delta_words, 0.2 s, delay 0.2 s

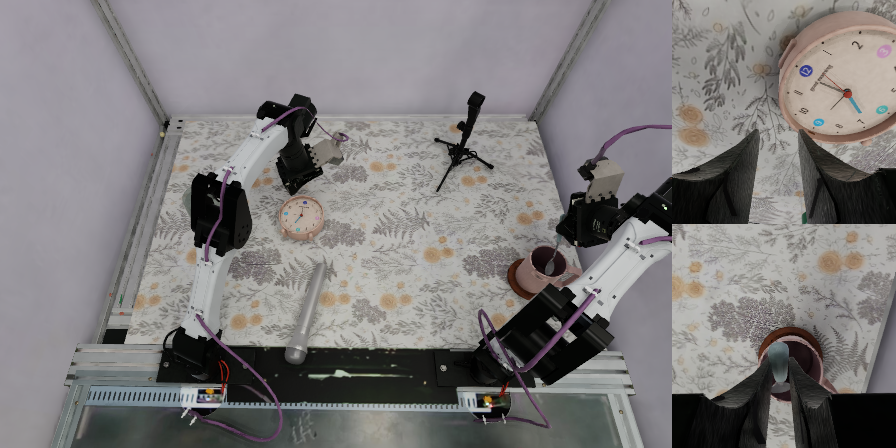R 445 723 415, -21 68 70, 97 3 25, 11. L -128 857 617, 16 99 6, 32 1 -95, 28. Camera 945, -2 86 51, 100 2 0

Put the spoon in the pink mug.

R right 5 down 45 away 4 tipaway 2 tipright 2 close 11 L close 1
